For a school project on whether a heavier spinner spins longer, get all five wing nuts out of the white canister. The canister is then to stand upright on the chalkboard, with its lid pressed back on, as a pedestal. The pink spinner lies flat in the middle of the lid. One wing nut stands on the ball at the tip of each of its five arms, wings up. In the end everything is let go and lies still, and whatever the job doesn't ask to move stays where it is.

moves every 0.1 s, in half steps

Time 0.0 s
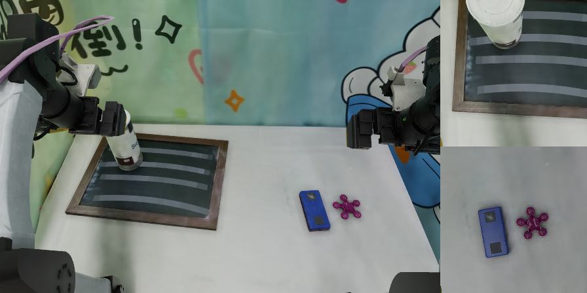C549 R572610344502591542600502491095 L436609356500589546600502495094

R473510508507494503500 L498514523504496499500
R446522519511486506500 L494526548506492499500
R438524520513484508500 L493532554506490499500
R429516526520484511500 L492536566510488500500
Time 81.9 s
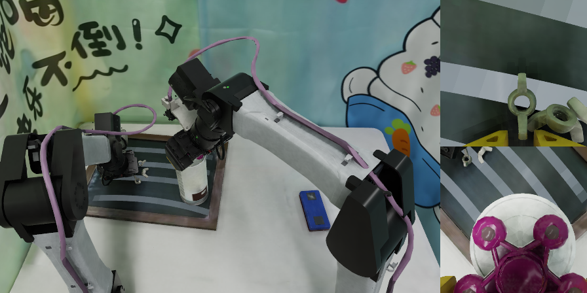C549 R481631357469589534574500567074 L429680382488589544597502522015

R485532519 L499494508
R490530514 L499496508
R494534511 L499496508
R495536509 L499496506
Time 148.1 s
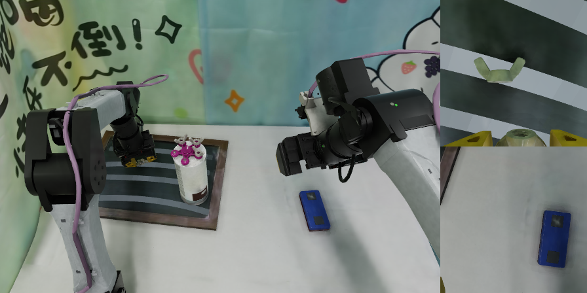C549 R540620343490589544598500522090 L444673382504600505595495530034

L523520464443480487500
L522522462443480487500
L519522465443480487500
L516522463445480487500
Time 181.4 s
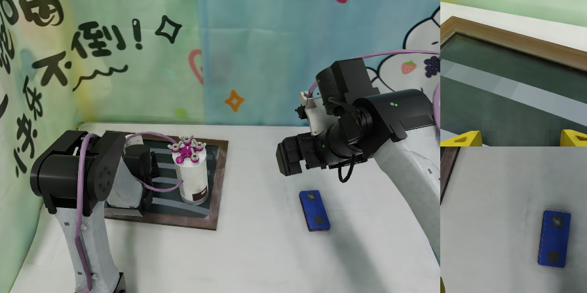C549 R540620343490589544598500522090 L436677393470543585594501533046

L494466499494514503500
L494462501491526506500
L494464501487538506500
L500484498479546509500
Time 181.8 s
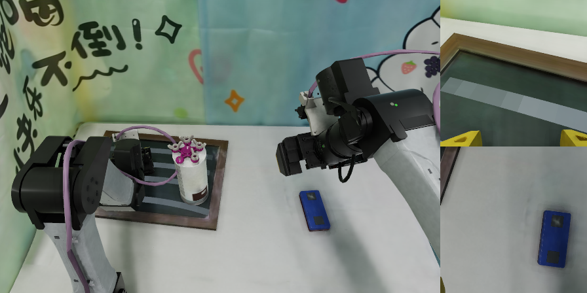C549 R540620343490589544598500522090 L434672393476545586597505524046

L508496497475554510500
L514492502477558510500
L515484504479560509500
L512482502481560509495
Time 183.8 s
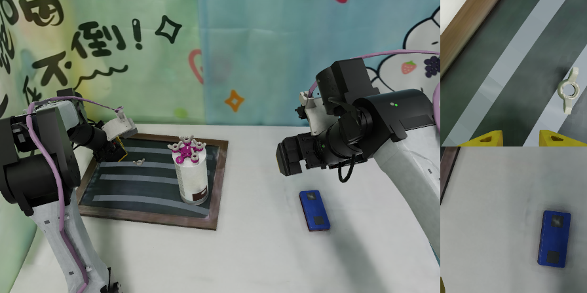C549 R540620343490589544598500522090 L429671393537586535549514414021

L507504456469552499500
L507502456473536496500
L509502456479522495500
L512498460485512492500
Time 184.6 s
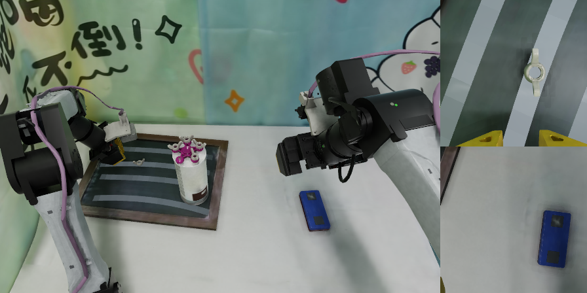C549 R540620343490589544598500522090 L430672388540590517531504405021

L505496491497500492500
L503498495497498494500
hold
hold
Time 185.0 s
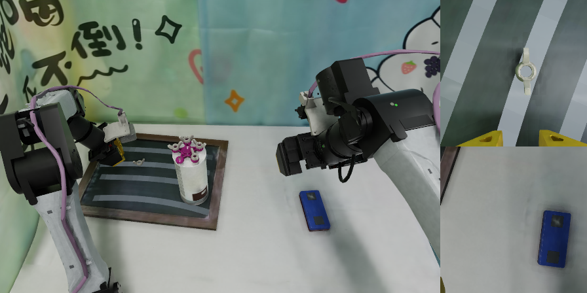C549 R540620343490589544598500522090 L430672387542590515531502405021

L503498504
L501498504
hold
hold
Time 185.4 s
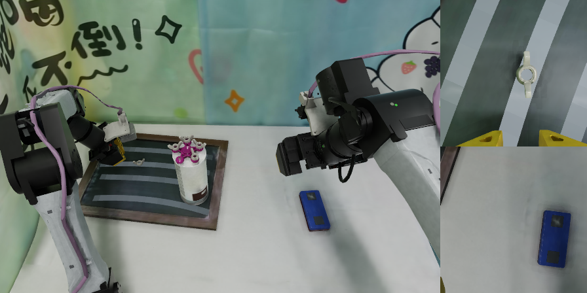C549 R540620343490589544598500522090 L430672387542589516531502405021

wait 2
L508514501
L516524499
L522532498502498500500
L526534496
L524524500502498500500
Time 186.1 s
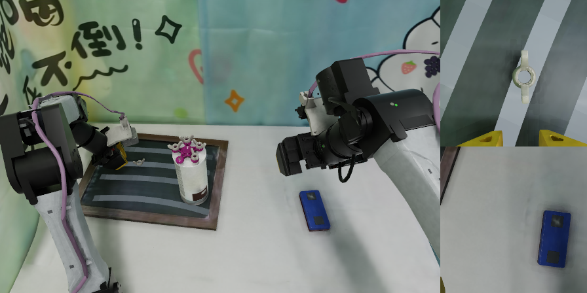C549 R540620343490589544598500522090 L431676387542589516533501406021

L521514507
L519514505
L521516503
L522518500
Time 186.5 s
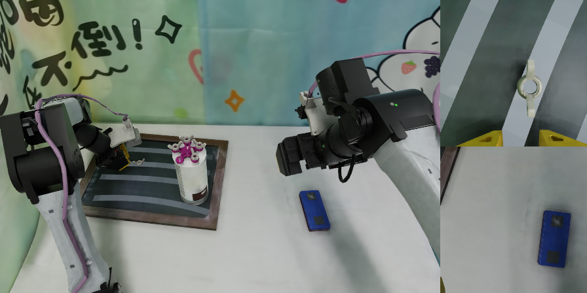C549 R540620343490589544598500522090 L432677388542589518534503406021

L524520500
L520516499
L516514497
L513510496
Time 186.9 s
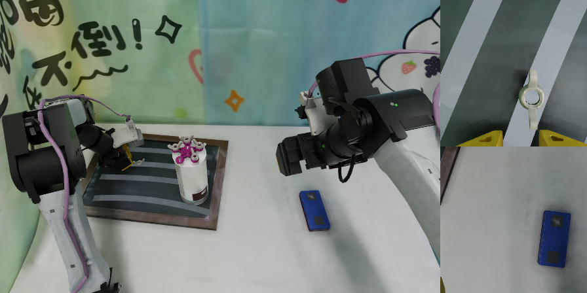C549 R540620343490589544598500522090 L434678389542589519534503406021

L513510494
L513510494
L513510494
L511508494
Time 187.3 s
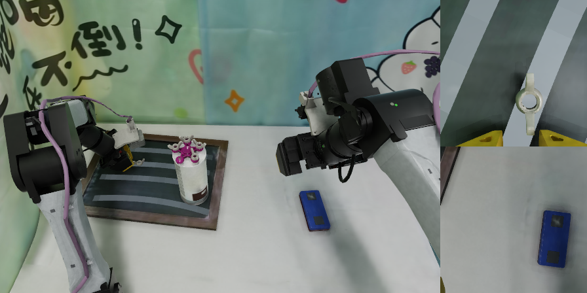C549 R540620343490589544598500522090 L435679388542589518534503406021

L508506497
hold
hold
hold
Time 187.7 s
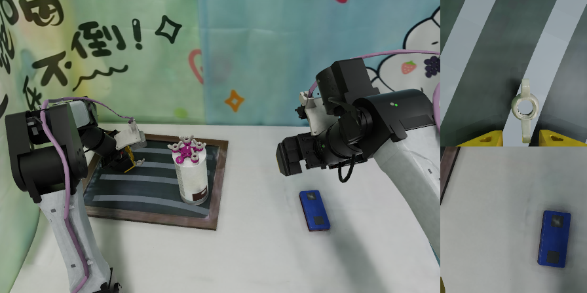C549 R540620343490589544598500522090 L435680388542589518533503406021

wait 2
L500498500498500500495
L500498500498500500495
L500498500500500500494
L500498500500500500494
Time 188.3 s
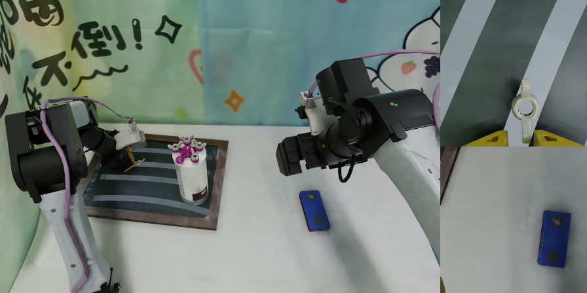C549 R540620343490589544598500522090 L435680388542589518533503406014

L500498500500500500495
L500498500500500500495
L500500500500500500495
L500500500500500500495
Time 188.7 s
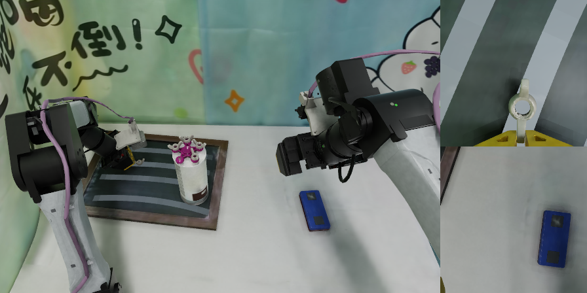C549 R540620343490589544598500522090 L435680388542589518534503406005

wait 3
L500500500500500500507
L502464498500494500500
L503432495500488500500
L512390486500478500500
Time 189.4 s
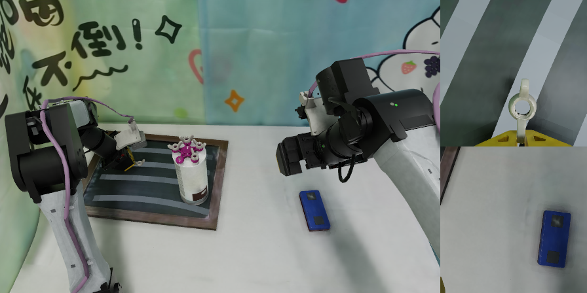C549 R540620343490589544598500522090 L436678386543589516537499407004

L518354483507468503500
L528336473509462505500
L534348458507458503500
L541376439498456502500
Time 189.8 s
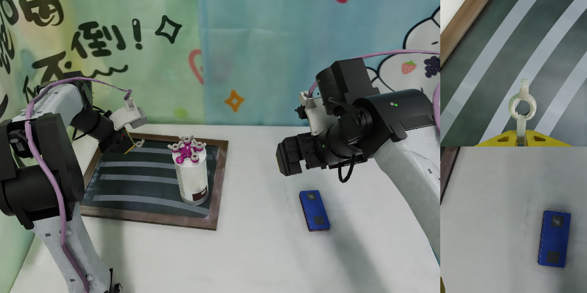C549 R540620343490589544598500522090 L442654383539588528551505414004

L543398430492454501500
L546408424492452503500
L548410421494450503500
L549416417497448505500
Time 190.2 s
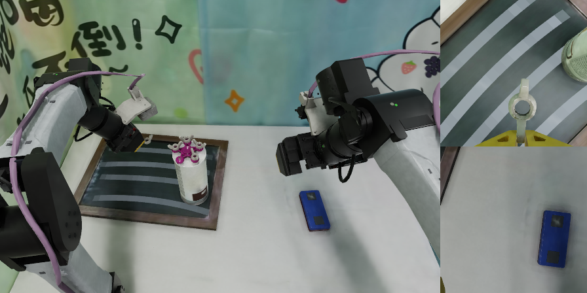C549 R540620343490589544598500522090 L452638371535588532566501425004

L549420417499446504500
L544440422499450504500
L534454434499452504500
L520468448499456504500
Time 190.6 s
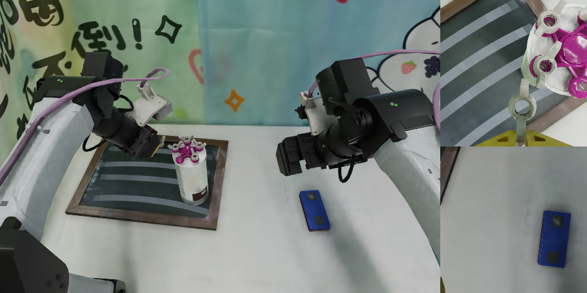C549 R540620343490589544598500522090 L464628358530588537578500437004

L507480466499462506500
L502490473501466506500
L500496478505470505500
L501496480507474505500
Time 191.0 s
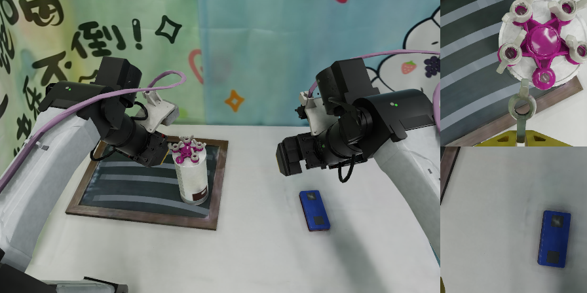C549 R540620343490589544598500522090 L468627352525590536585498447004

L500492486509476507500
L497488494511478506500
L495490497511482506500
L491492497511482504500
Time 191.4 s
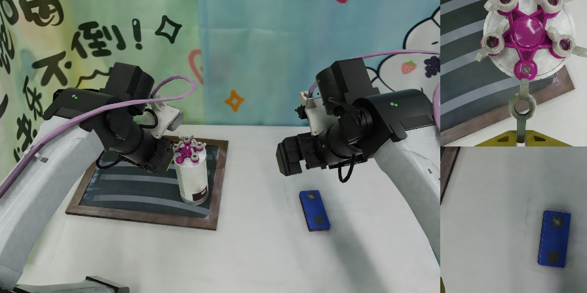C549 R540620343490589544598500522090 L470627348522590537588498452004

L493490497511484504500
L495490497513484504500
L494490501513486504500
L489490506513488504500
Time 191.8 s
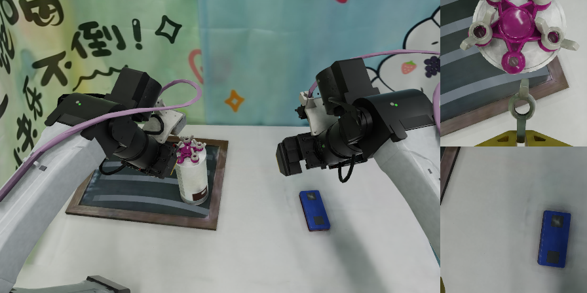C549 R540620343490589544598500522090 L471628346521590537589497455004

L486488512513490504500
L486488514513492504500
L486488514513494504500
L486488514513494504500
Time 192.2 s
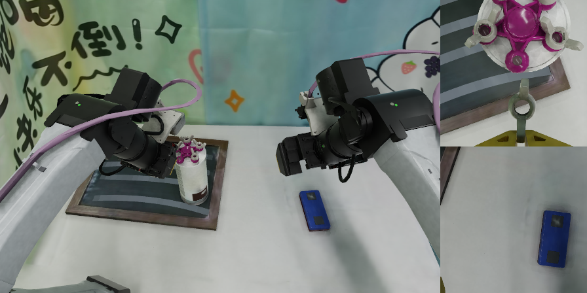C549 R540620343490589544598500522090 L471628346520590538590498457004

L490488512513496504500
L494490511511498502500
L497494509506498501500
L499498506
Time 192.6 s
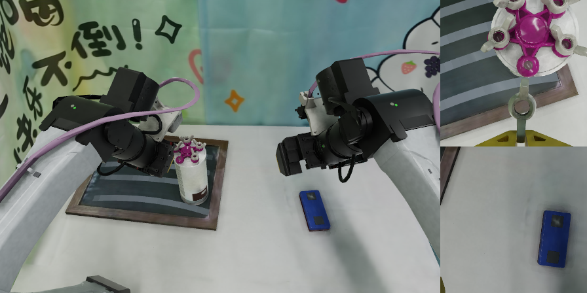C549 R540620343490589544598500522090 L470626347518589543591502459004

hold
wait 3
L510504513
L520506523
L521506529
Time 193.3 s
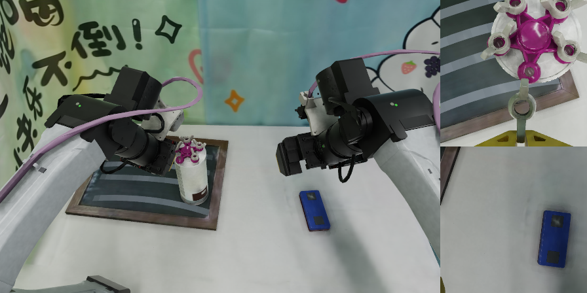C549 R540620343490589544598500522090 L470627348517589542591502459004

L521508527
L516504522
L513502518
L512510514
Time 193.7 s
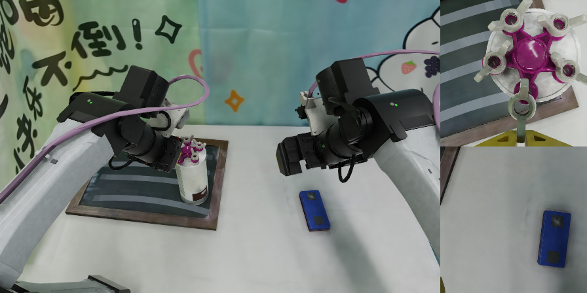C549 R540620343490589544598500522090 L473629352518588543591502459004

L510514511
L507518507
L505518507
L505518505
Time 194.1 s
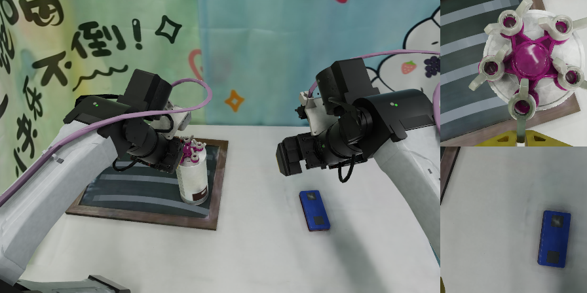C549 R540620343490589544598500522090 L473631353518589543591502459004

L505510503
L505506503
L505502503
L504502501
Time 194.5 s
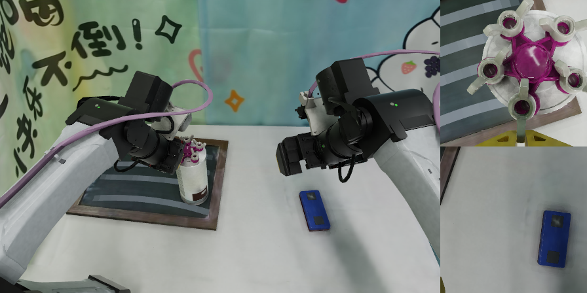C549 R540620343490589544598500522090 L473632353518588543591502459004

L504502499
L504504499
hold
hold
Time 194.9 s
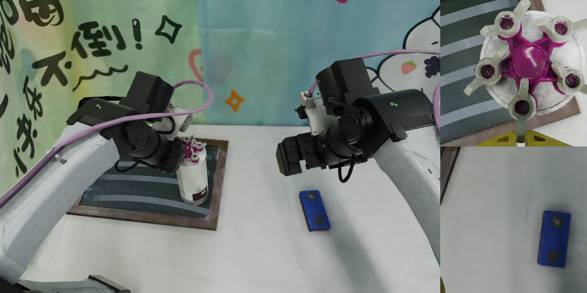C549 R540620343490589544598500522090 L474632353518588543591502459004

hold
hold
hold
hold
L500500498
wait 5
L502502498
L502504500
hold
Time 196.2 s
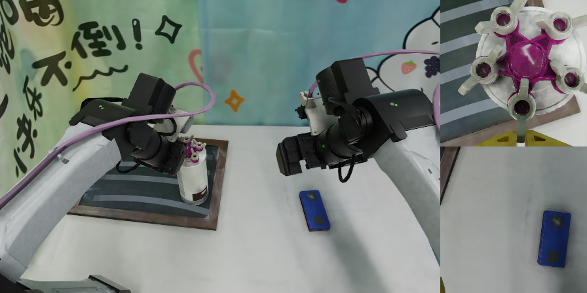C549 R540620343490589544598500522090 L474633353518589542591502459004

hold
hold
hold
L500498500502500500514
L500498500500500500511
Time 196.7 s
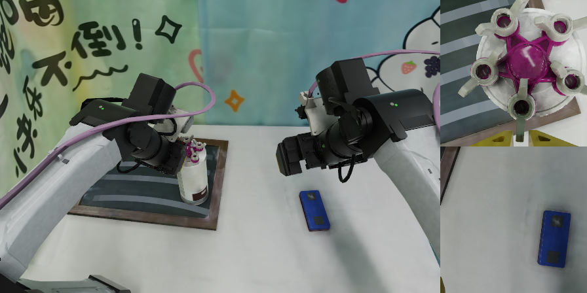C549 R540620343490589544598500522090 L474633353518589543591502459012

L500498500500500500506
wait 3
L497486496
L497474492
L494454487
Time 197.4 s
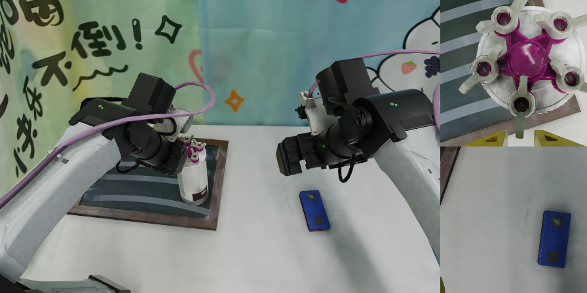C549 R540620343490589544598500522090 L474632353518589542591502459015

L492436485
L493422481509500494500
L495418479517500491500
L498418478526500488540
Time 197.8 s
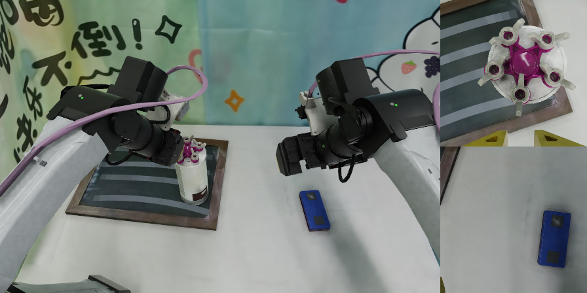C549 R540620343490589544598500522090 L473621351520585548591502459024

L505414483534500484540
L507438491524500488526
L505460503517498491506
L504480510508498497500
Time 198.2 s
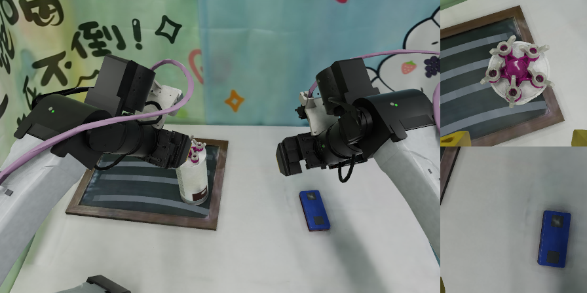C549 R540620343490589544598500522090 L474613348525578557591501459060

L504486510
L504488510
L504488510
L503488508
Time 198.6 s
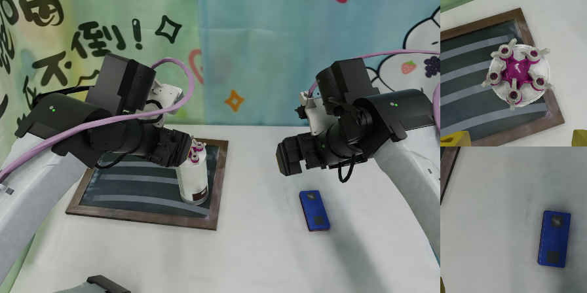C549 R540620343490589544598500522090 L474612349525578558591501459060

L501490506
L501494504
hold
hold
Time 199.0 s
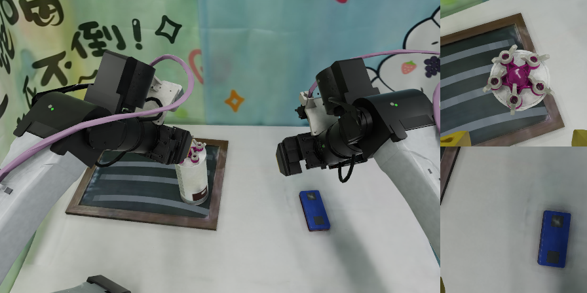C549 R540620343490589544598500522090 L474611349525577559591501459060

hold
hold
hold
hold
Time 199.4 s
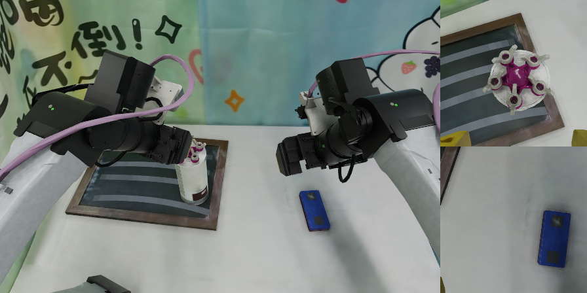C549 R540620343490589544598500522090 L474611349525577559591501459060

hold
hold
hold
hold
